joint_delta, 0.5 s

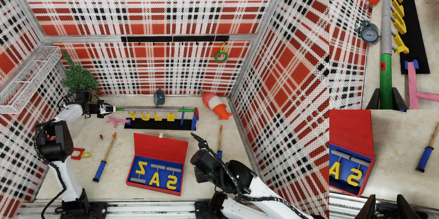R joints 53 42 54 -79 19 39, 130 -224 194, 49 9 -87, 17 -99 -1, 31. L joints 7 119 93 -31 51 100, 503 236 147, 44 -73 -53, -76 2 -65, 18. Camera -124 -61 882, 65 -1 -76, -1 -100 0

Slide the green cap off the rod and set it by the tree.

R511530482540489444499 L593564630327539623497
